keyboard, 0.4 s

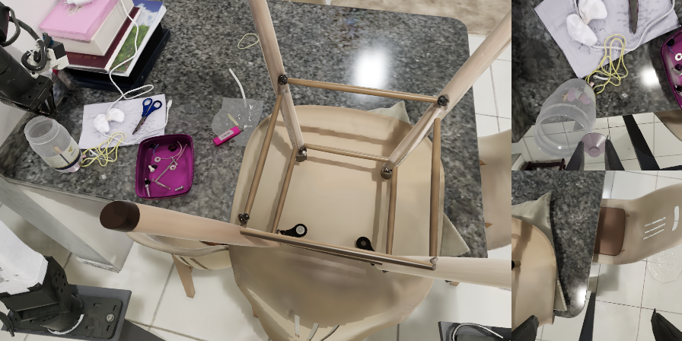R 471 392 320, 3 87 50, 100 1 -9, 92. L -447 527 488, 5 99 14, 93 1 -38, 15. Camera 707, -4 84 54, 100 5 0

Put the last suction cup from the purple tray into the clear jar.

L> a26 f3 s3 i1 e3 l1 x6
